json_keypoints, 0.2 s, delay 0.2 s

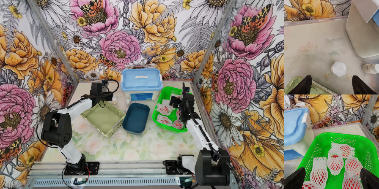R 385 -313 205, 89 -4 -45, -11 -99 -13, 92. L 474 199 142, 73 -17 -66, -20 -98 3, 68. Camera -142 -55 879, 64 -1 -77, -1 -100 1
{"right": {"points": [277.3, -308.5, 258.4, 390.8, -258.4, 212.1, 378.5, -368.5, 197.6]}, "left": {"points": [387.2, 219.4, 222.1, 465.7, 155.9, 143.9, 483.2, 241.9, 141.0]}}

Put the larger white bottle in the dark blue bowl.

{"left": {"points": [412.5, 205.3, 215.8, 473.9, 137.9, 126.4, 499.4, 221.7, 123.7]}}
